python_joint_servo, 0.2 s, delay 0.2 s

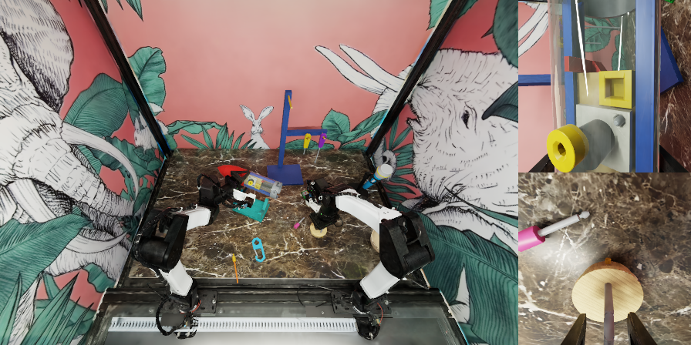R joints 22 96 63 -57 -1 -4, 269 -199 59, 0 0 -100, 43 -90 0, 34. L joints -12 98 43 44 32 93, 424 108 173, 67 -72 -16, -15 9 -99, 71. Camera -106 52 886, 62 0 -78, 0 -100 0
right.servo_j([0.379, 1.674, 1.107, -0.999, -0.009, -0.070])
right.gripper.move(0.034)
left.servo_j([-0.213, 1.712, 0.756, 0.769, 0.564, 1.630])
left.gripper.move(0.071)

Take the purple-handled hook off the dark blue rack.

right.servo_j([0.366, 1.608, 1.289, -1.214, 0.006, -0.103])
right.gripper.move(0.048)
left.gripper.move(0.030)
